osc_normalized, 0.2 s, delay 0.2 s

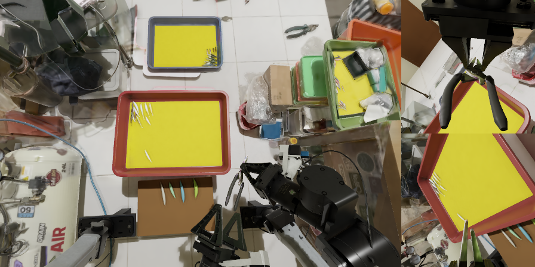R 197 -167 456, 47 54 -70, -52 -47 -71, 22. L 97 -107 479, 89 -41 -20, -43 -58 -69, 92. Camera 218 -35 912, 17 -4 -98, -5 -100 3

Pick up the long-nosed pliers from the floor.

[0.000, 0.000, 0.000, 0.000, 0.000, 0.000, 0.65, 0.001, -0.001, -0.003, 0.000, 0.000, 0.000, -1.00]
